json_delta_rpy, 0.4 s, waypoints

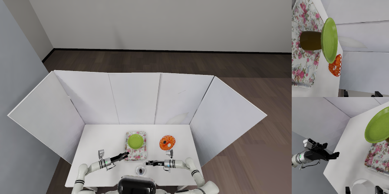R 279 -87 173, 13 92 -36, 45 -38 -81, 50. L 328 97 206, 42 -87 -25, 11 -23 97, 53. Camera -51 -27 1339, 67 -2 -74, 0 -100 3

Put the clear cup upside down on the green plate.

{"right": {"position": {"x": 15.3, "y": 24.0, "z": 23.4}, "rotation": {"roll": 11.2, "pitch": 10.0, "yaw": -8.8}, "grip": 0.77}, "left": {"position": {"x": -22.4, "y": -11.3, "z": 10.1}, "rotation": {"roll": -5.9, "pitch": -2.4, "yaw": -0.4}}}
